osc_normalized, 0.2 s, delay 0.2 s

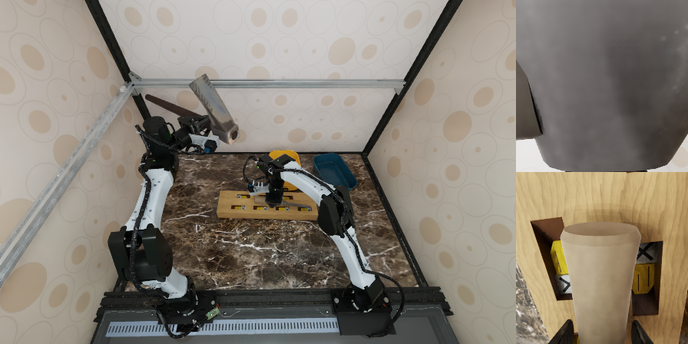R 374 -9 81, -1 7 -100, 99 -16 -2, 47. L 469 222 439, 73 -68 4, 0 -5 -100, 32. Camera -127 72 886, 64 -2 -77, -2 -100 1

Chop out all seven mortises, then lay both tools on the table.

[0.000, 0.001, -0.020, -0.001, 0.004, 0.001, 0.00, 0.000, -0.002, 0.000, 0.000, 0.000, 0.000, 1.00]
